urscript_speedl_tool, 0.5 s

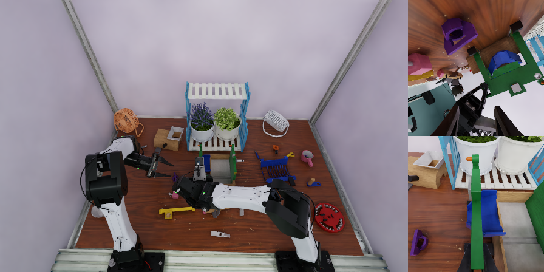R -16 777 428, 2 51 86, 100 -4 0, 10. L -152 772 443, 88 47 -5, 27 -42 86, 42. Camera 882, 0 77 63, 100 0 0

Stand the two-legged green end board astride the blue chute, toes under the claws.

speedl(in_tool([0.000, 0.009, 0.001, 0.04, 0.00, 0.07]), a=5) # right
rq_move(255) # right
speedl(in_tool([0.000, 0.000, 0.000, 0.00, 0.00, 0.00]), a=5) # left
rq_move(141) # left
